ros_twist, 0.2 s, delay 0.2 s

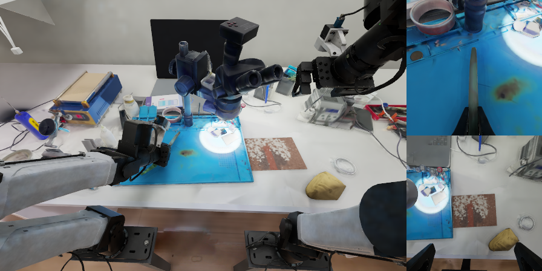R 282 -272 304, 47 2 -88, 2 -100 -1, 95. L 286 134 54, 70 -25 -67, -34 -94 0, 12. Camera -79 -11 546, 66 2 -75, 3 -100 0

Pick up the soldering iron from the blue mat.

right_twist: {linear: {x: 0.000, y: 0.000, z: 0.000}, angular: {x: 0.00, y: 0.00, z: 0.00}}
right_gripper: {position: 0.095}
left_twist: {linear: {x: -0.003, y: -0.003, z: -0.001}, angular: {x: 0.00, y: 0.00, z: 0.00}}
left_gripper: {position: 0.000}
